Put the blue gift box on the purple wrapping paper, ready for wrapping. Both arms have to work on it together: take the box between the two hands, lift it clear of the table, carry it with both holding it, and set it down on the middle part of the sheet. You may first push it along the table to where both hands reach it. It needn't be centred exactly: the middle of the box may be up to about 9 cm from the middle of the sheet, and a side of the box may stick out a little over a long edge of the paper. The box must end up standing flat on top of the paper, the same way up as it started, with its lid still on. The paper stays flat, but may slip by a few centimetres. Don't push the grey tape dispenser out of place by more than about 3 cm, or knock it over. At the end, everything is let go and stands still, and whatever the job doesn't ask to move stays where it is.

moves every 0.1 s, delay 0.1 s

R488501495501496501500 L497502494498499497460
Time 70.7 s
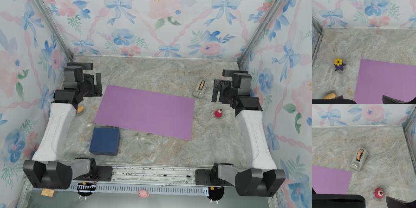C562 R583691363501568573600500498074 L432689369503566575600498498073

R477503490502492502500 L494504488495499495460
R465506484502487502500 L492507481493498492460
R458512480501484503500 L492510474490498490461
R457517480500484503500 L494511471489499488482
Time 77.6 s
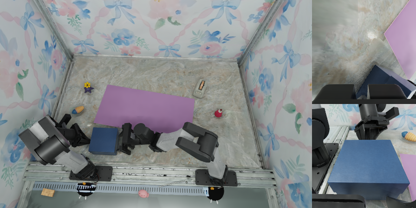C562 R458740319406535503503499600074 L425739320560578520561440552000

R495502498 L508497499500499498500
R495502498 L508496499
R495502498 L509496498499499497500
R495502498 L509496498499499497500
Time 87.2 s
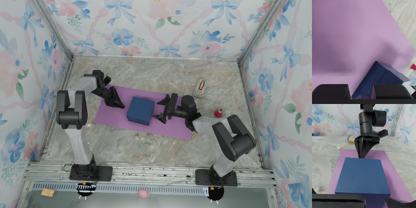C562 R506721361407522530528487595074 L461732369565576500570440538018

R540512472479503486500 L476460514505502504540
R534515473476503486500 L480458511505502504528
R529514478476503486500 L483457510505502504516
R524528480476503486500 L487472508505502504500
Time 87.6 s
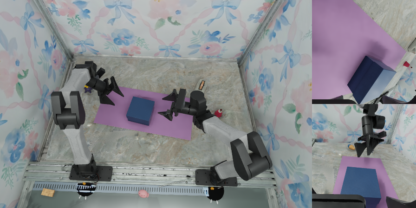C562 R512705358407520531528484595074 L456719372565576501570439537074

R521543481476503486500 L490486507505501504500
R520556482476503486500 L490499506505501504500
R520559484477504487500 L490503509506501505500
R519555486479504488500 L490503512507501505500
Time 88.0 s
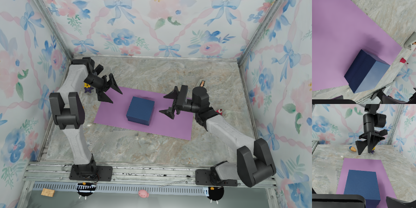C562 R513701357407523529527486595074 L456713371566575498570440538074

R519552487480504489500 L490504513508500505500
R517551486480504489500 L490504513508500505500
R514546485482503490500 L491504511506500505500
R510535486485502492500 L494502509505500504500
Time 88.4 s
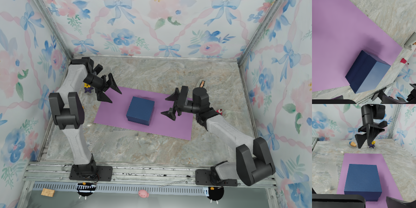C562 R516707356409528529528492596074 L454713372565576500571440537074

R507522490490502494500 L497501506504500503500
R505512494494501497500 L499502503
R503506496496501498500
R501504497
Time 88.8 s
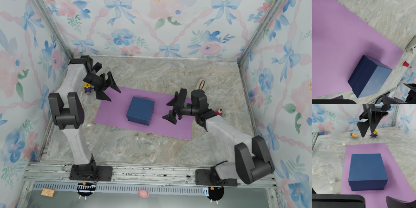C562 R517713354411536528530499596074 L453714375562578504573440534074

L501499498
L501499497
R499498500 L502499497
R499498500 L501499497
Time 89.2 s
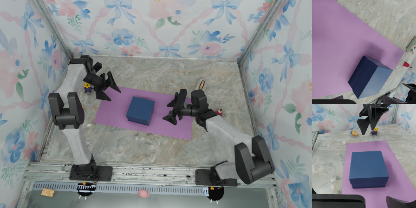C562 R518714353411537528530501595074 L453714375562578504573440534074

L501499497
R499498500 L501499498
R499498500 L501499498
R499498500 L501499498
R499498500 L501499498
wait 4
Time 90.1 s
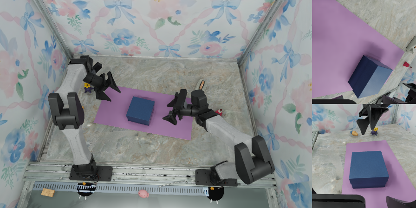C562 R518714353411537528530501595074 L453714374562578504573440534074

hold
hold
hold
hold
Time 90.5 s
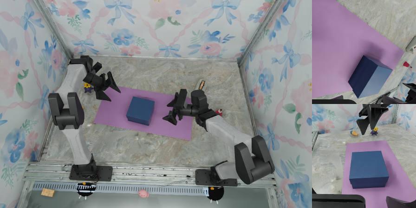C562 R518714353411537528530501595074 L453714374562578504573440534074

hold
hold
hold
hold
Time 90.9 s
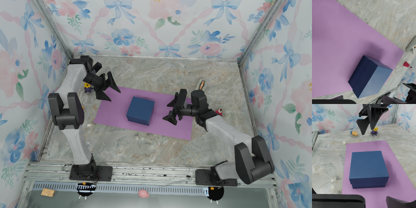C562 R518714353411537528530501595074 L453714374562578504573440534074

done
